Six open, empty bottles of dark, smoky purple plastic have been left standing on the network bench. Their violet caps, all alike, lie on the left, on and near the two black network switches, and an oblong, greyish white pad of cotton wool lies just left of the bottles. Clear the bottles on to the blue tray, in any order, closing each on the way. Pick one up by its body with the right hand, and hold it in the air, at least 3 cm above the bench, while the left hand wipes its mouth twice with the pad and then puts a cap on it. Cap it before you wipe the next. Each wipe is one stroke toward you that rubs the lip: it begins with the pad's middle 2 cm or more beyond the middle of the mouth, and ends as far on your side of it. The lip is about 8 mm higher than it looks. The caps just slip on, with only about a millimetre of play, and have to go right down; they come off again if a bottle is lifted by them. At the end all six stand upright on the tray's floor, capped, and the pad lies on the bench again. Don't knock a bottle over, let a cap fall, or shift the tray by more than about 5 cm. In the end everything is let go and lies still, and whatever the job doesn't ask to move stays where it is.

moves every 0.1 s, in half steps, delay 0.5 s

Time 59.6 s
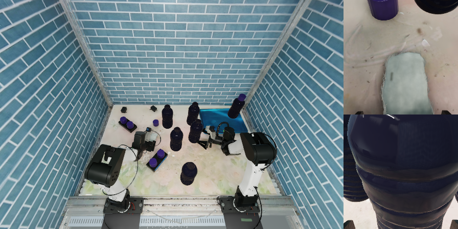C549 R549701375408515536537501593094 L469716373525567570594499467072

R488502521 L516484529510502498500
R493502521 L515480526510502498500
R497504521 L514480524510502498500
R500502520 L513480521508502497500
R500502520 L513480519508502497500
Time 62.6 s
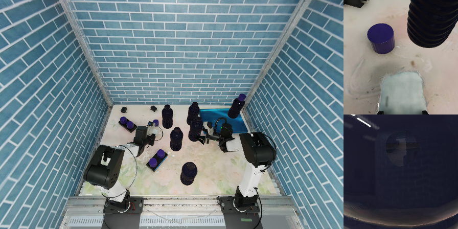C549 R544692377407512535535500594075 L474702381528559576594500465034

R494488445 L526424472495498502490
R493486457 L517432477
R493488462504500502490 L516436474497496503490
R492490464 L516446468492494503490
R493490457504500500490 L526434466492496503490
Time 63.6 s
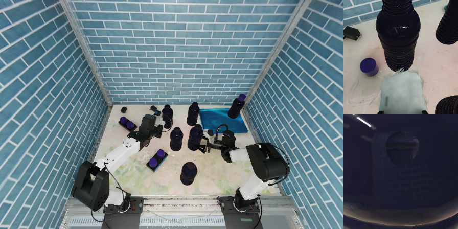C549 R541690359406514530531504595075 L488675376530560574593499463034

R494484478506502501490 L516458470494494504490
R494484480506502501490 L521470468490494507490
R492488474 L537462462492496508490
R492492479 L526472472493496506490
R494494480504502502490 L521478472492494508490
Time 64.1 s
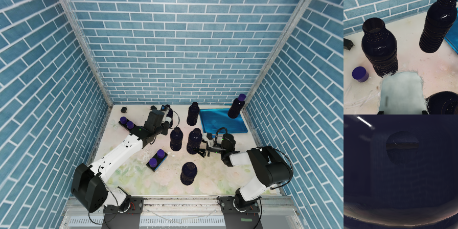C549 R539690353405514528529503596075 L497660372532559574592499462034

R492492479 L525480469492492508490
R494490480 L523482473494494508490
R492486479505502502490 L532478468495496507490
R491484481505502502490 L531478470494494508490
R491486481505502502490 L544476469494492508490
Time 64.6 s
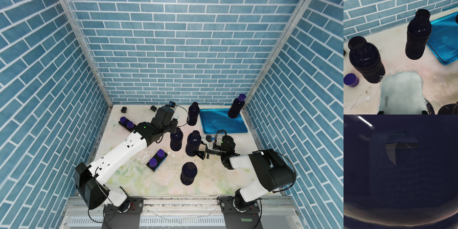C549 R537689349405514527527502596074 L507650367533558574592498461034

R492488479506502501490 L551478464494494508490
R497490488506502501490 L549492465493492510490
R500488491505502502490 L548500466492492512490
R502492496505504502490 L543520473492490512490
R502492496505504502490 L532532481494490513490
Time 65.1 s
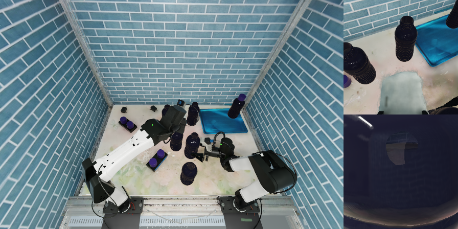C549 R535689345404514525526503597074 L518642362534559573592497460034

R502492495 L518540488495490511490
R502494495 L502540496498490510490
R502494496 L494534499499492508490
R500490500 L488532501499494506490
R500490500 L488536501499494506490
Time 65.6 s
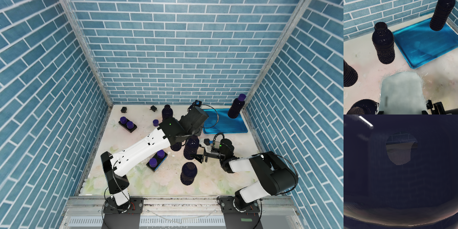C549 R534688344404513525525502597074 L535638356535560572591497459034

R500494500 L488528501499496506490
L488520501500496504490
L487518501
L487526501502496505490
L483526499502496505490
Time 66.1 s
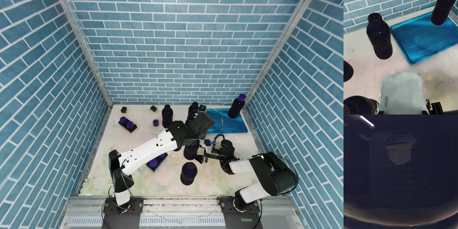C549 R534688343404512527527501596074 L539645354532562571592498461034

L483514499
L482508496
L480502496
L481502494
L479502493
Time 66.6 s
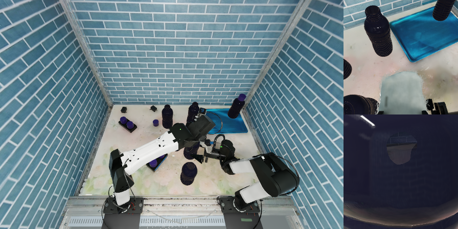C549 R534687343404512527527500596074 L539649355531563571592499461034

L479502493
L479502493
L483504495
L486504498
L490506498
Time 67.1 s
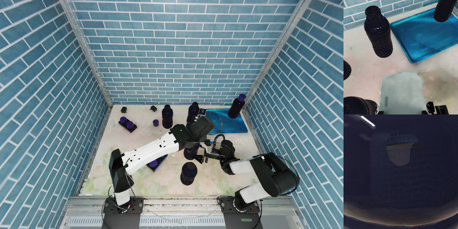C549 R534688343405513527528501596074 L540650355531562572592499462034

L492504499
L494504499
L496504500
hold
hold
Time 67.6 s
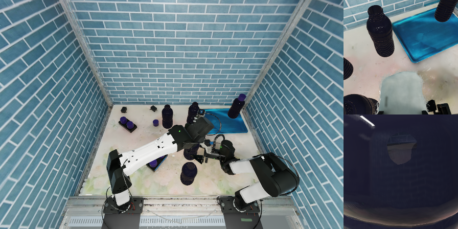C549 R534688343404512527527501596074 L538650355530562573593499462034

hold
L502506501
L502510501
L502510501
L502508501
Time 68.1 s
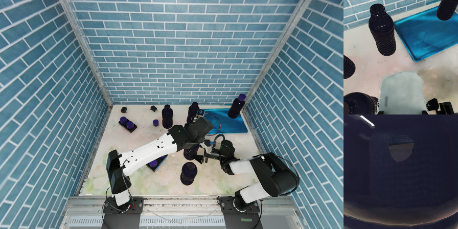C549 R534688343404512527527501596074 L537650354529562573593501463034

R499496502 L504508502
L504508502
L504508502
L504508502
L504508500
L504508500
L504506500
L504506500
L504506500
L504506500
L504506500
L504506500
L503506499
L503506499
L503506499
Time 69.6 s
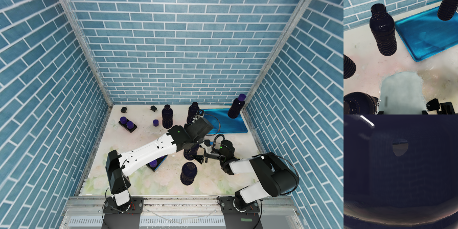C549 R534688343404513526527501596074 L537651355529562573593501463034

L503506499
L503506499
L503506499
L503506499
L503504499
L501504498
L500504500
hold
L497504481
L494504460
L488504433
L482504407
R503498503 L477506394494502504490
R503500508 L475510388491502505490
R503502508496504500490 L466512393492500508490
R504504506494504499490 L460510399494498508490
R503504503494502499490 L459490425494496508490
R503504503 L462470448494496508490
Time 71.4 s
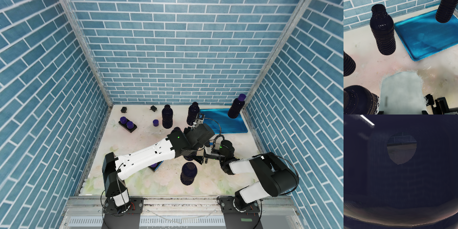C549 R533688342404512524524499597074 L537650347530559575593500464034

R504506502 L469442486495496507490
R503508497 L478420510498498505490
R500520485493498495490 L490420546
R499526482493496495490 L492432573505496498490
R499526482492496494490 L494456587507498499490
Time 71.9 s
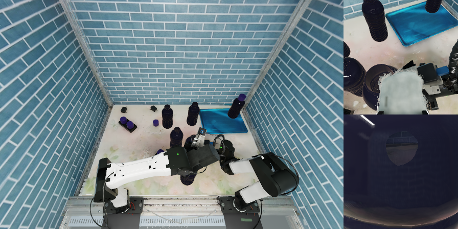C549 R533687343404511525525499597074 L536650329531560573592499462034

R502528486492498494490 L504466589507500499490
R501522487493498495490 L515466585507504494490
R500514491 L522458589509504489490
R500506496 L523458587513504486490
L523460580513504486490
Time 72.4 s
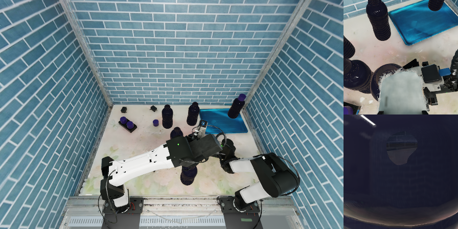C549 R534685345404509528528498596074 L535643334528565571593500463034

L521456557515504487490
L517460540515504485490
L514464528516502483490
L508472517515502485490
R498496499 L502474505515500487490
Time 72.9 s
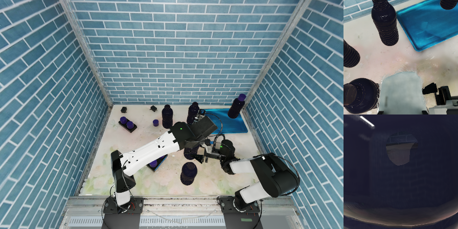C549 R534688343405513527528501596074 L536648351524569568593504464034

R497488503505498502490 L498466499513500486490
R495482507509498504490 L495466496512500488490
R495480507509498504490 L492470492511498490490
R495480507509498504490 L491474490510498491490
R497480507509498504490 L491474490510498493490
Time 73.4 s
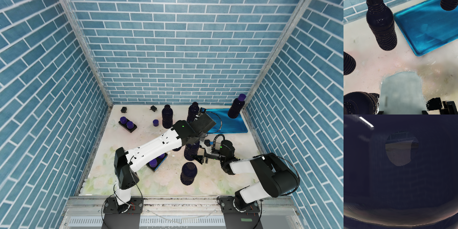C549 R534690343405515527528504596074 L538653357526568568592503462034

R497482507509500504490 L492480488506498496490
R497482507509500504490 L491488485
R499484506507500503490 L490490487
R498486505505500502490 L492490488
R498486505 L492492488
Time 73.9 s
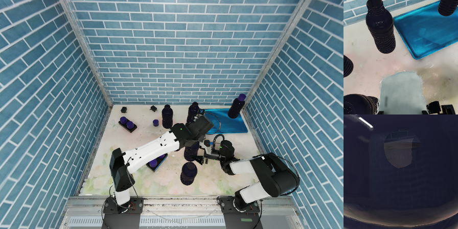C549 R534690342405515526527505596074 L538653356528565571593500462034

R500488504 L492494488
R498490504 L492496488
R499492502 L492498488
R499492502 L492498488
R499492502 L492498488
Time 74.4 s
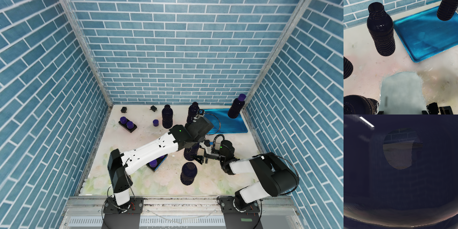C549 R534689343405514526527503596074 L538652356529563572593499463034

R500492500 L493498486
R500494500 L489498467
R500494500 L484500447
R502494501 L478500420
R504498506 L476504402496502505490
R505502509 L475510395495502507490
R506508511495508498490 L469516392493502510490
R506512511490508498490 L462522393492500512490
R506514507490506498490 L458520398492498512490
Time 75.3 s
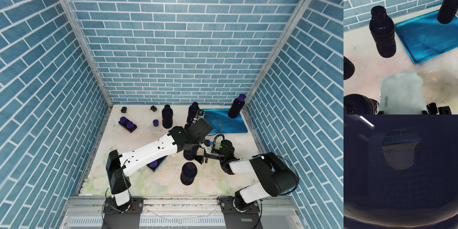C549 R533688342404513524525501597074 L538650354529560574593499464034

R505514504490504498490 L457494424492498512490
R504514502490502498490 L461466450492498512490
R503514499492500499490 L444456478493498510490
R501516492493500497490 L431454489497498507490
R499528482492496494490 L413462509
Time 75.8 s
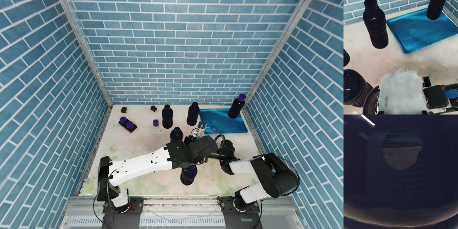C549 R533686342404511524524497597074 L537649335533558575592497462034

R498532479490494493490 L403456522504496495490
R500534480490496493490 L397464540506496492490
R502530481492496494490 L407474546507498490490
R500522485495496496490 L425482546509500491490
R499512493 L440486548510502487490
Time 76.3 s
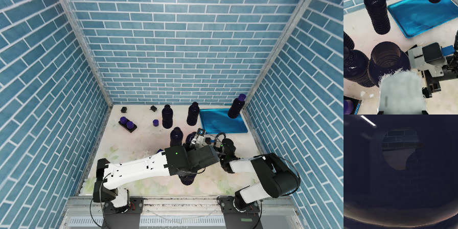C549 R534684345405509529528497596074 L532649327529565570592502460034

R498506495 L448484549513504486490
R497504497 L451484551514504484490
R499504497 L457482553514504484490
L460484556516504483490
L462486555515504485490
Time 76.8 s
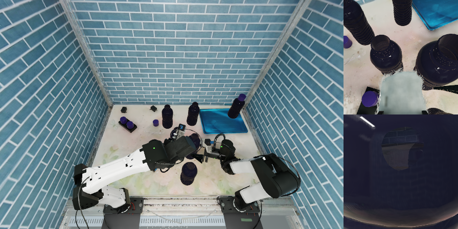C549 R534687344405512528528501596074 L512653334523569569593504464034

L466490557518504484490
L470488559520506485490
L471488561522506486490
L475486566522506486490
L479486567524506485490
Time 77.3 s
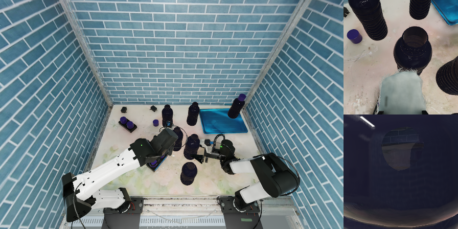C549 R534688343404513527527501596074 L499662343522571567594503466034

L483486569526508485490
L484494571525508487490
L485496574526508490490
L486496575526506490490
L486498575526506490490
